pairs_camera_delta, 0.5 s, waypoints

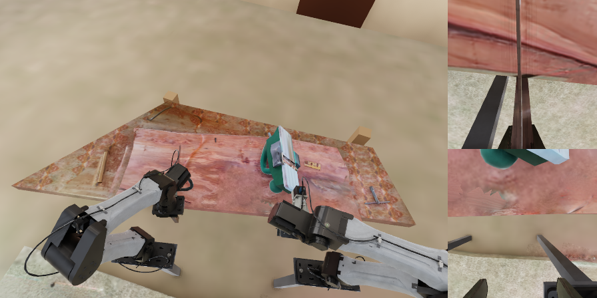R 212 235 728, 2 19 98, 99 10 -4, 62. L -189 237 845, -4 57 82, 100 2 3, 14. Camera 872, 2 -54 -84

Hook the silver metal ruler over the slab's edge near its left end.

R: position x=+0 y=+0 z=+0 rotation rx=+0.0 ry=+0.0 rz=+0.0 grip=+1 | L: position x=-114 y=-19 z=+6 rotation rx=+1.6 ry=+4.2 rz=+4.7 grip=-14
